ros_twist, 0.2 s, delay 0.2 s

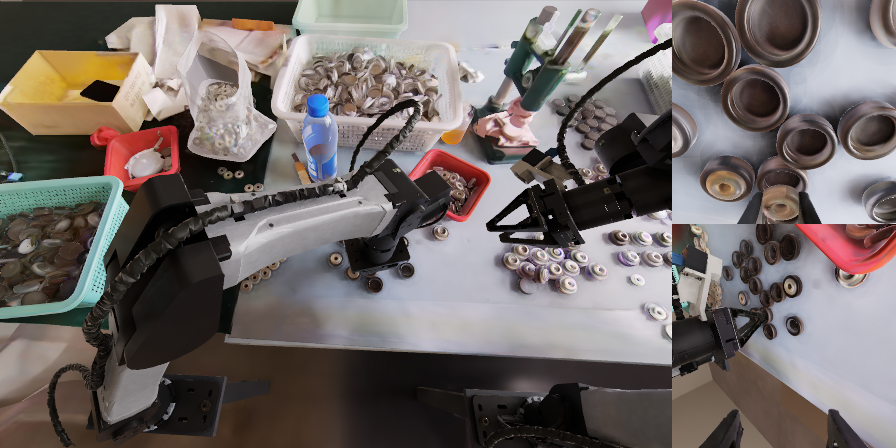R 264 -242 151, -1 71 -71, 0 -71 -71, 52. L 243 -48 29, -1 1 -100, 26 -97 -1, 21. Camera 55 2 550, 47 4 -88, 4 -100 -2

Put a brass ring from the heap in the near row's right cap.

right_twist: {linear: {x: 0.000, y: 0.000, z: 0.000}, angular: {x: 0.00, y: 0.00, z: 0.00}}
right_gripper: {position: 0.052}
left_twist: {linear: {x: 0.000, y: 0.000, z: 0.000}, angular: {x: 0.00, y: 0.00, z: 0.00}}
left_gripper: {position: 0.015}
